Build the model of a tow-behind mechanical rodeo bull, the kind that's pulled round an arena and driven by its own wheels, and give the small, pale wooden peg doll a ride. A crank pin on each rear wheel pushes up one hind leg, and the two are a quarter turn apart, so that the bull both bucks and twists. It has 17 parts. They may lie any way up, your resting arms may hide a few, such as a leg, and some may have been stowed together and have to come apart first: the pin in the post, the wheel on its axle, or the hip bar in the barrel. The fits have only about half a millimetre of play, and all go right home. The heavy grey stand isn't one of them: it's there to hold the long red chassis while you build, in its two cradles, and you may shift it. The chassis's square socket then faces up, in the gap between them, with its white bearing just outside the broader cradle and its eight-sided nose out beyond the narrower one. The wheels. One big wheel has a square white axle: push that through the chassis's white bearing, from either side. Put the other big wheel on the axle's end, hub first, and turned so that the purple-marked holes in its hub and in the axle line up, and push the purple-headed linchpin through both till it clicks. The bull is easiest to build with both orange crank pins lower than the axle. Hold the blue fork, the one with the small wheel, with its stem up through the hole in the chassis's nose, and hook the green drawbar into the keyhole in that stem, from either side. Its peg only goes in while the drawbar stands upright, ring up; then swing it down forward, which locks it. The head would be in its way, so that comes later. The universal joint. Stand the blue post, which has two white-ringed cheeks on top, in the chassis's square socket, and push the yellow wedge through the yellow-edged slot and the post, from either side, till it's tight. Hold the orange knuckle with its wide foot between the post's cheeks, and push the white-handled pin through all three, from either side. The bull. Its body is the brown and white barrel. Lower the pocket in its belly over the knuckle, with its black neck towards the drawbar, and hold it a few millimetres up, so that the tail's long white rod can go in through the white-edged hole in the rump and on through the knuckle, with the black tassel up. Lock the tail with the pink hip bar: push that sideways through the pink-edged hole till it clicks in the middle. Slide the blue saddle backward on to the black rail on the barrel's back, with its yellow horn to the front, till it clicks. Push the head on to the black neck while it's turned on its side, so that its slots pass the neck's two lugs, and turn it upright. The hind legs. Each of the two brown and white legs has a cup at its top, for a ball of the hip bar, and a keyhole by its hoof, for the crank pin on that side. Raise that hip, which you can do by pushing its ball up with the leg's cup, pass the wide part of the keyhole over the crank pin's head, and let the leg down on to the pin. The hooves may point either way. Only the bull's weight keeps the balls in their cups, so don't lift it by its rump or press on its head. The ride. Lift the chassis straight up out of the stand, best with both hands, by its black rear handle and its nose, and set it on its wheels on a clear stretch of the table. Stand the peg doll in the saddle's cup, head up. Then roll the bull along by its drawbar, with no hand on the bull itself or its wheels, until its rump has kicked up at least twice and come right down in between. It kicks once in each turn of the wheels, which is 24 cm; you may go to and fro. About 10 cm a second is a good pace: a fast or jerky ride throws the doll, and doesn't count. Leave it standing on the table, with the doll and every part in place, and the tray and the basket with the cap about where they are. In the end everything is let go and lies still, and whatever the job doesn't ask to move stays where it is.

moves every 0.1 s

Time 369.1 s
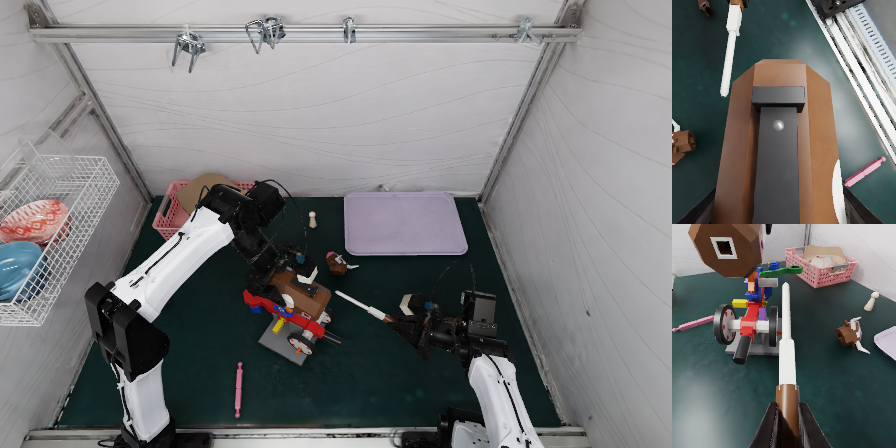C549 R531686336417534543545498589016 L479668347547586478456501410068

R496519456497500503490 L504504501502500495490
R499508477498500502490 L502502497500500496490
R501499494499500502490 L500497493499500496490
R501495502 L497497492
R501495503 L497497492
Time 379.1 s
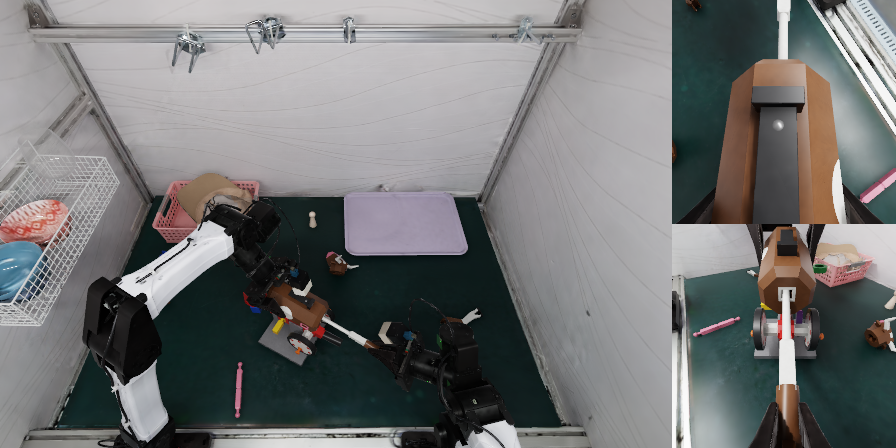C549 R519686325418535545547499588016 L477681347552582474454501411068

R482486526504508502490
R479485524505507502490
R478484523505506503490
R479484521504505503490
R480484519504503502490
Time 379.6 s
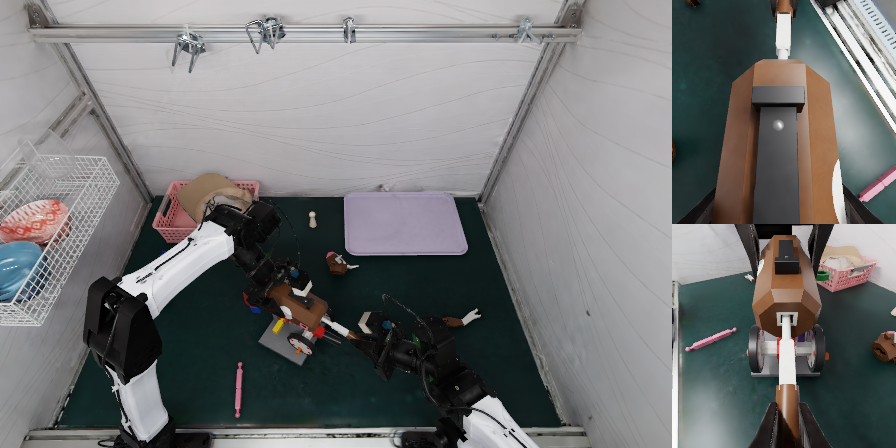C549 R510685330418535545548500588016 L477682347551582474454501411068

R484485515503502501490
R487488511 L501498499
R492491507502501500490 L501498499
R496494503501500500490 L501498499
R497494502 L501498499
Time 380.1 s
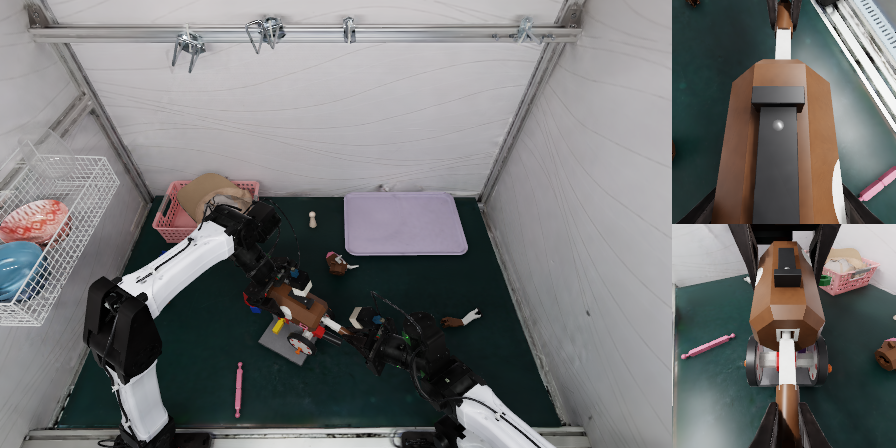C549 R506684331418535545548500588016 L477682347551582474454501411068

R497494502 L501498499
R498493502 L501498499
R498494502 L501498499
R498494502 L501499499
R498494502 L501499499
R498494502 L501499499
R498495502
R499496501
R499497501
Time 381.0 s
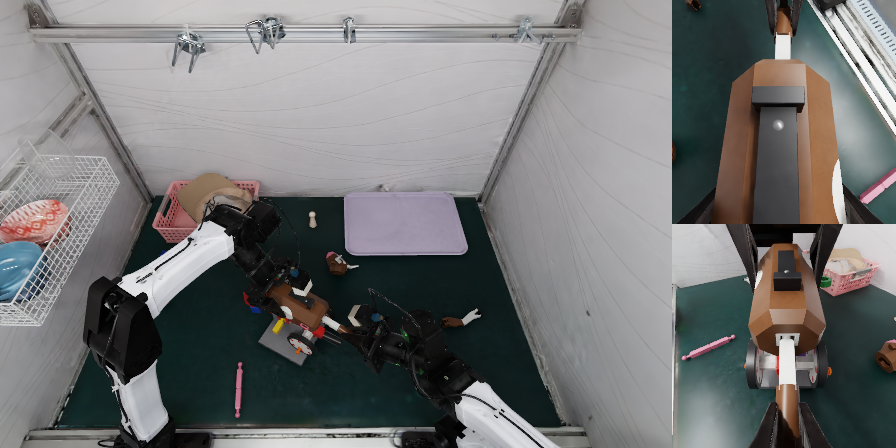C549 R506684332418535545548500588016 L477681347552581474454501411068

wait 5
R499498502
R499496503 L499499500500499501490
R498496504
R497496504
R497496504
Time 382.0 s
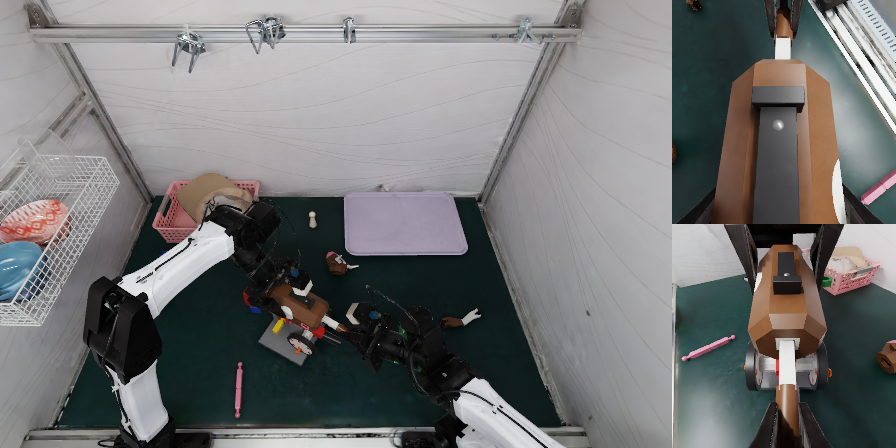C549 R505683333418536544548500588016 L477682347552581474454501411068

R496496504
R495496504
R495495504
R496496503
R496497501 L502499501
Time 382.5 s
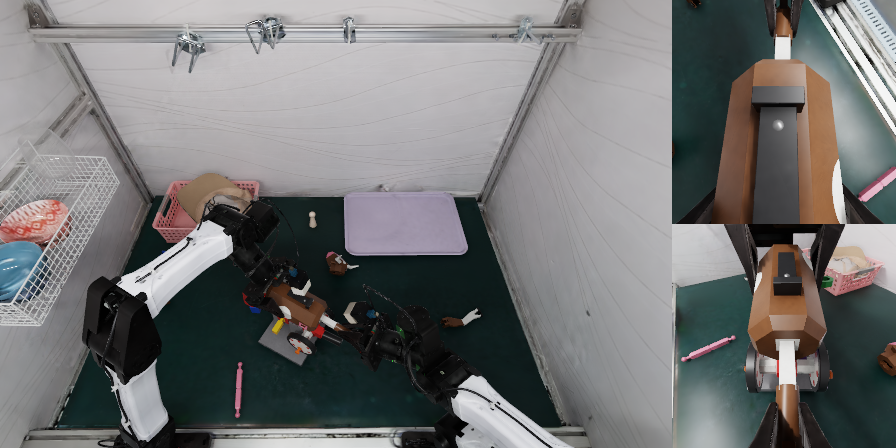C549 R504683333418537544547500588016 L476682348551582474454500411068

R497496501 L502499500
R497496501 L502499500
R497497501 L502499500
R497497501 L502499500
R497497501 L502499500
R497497501 L502499500
R497497501 L502499500
R498497501 L502499501
R497496501 L502499500
R497496501 L502499500
R497497501 L502499500
R497497501 L502499500
R497497501 L502499500
R500500499500498501490 L503500501501499500490
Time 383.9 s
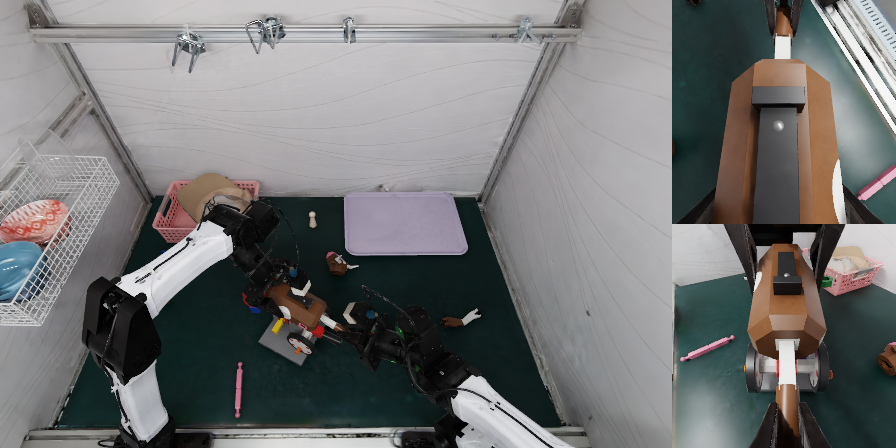C549 R504683333418537544548499588016 L476682348551582474455500411068

R503504496498497499490 L504501501
R502501500499499500490 L504500499
R501499504500501501490 L504500499500501499490
R499499505 L503501500
R497498506 L503501500
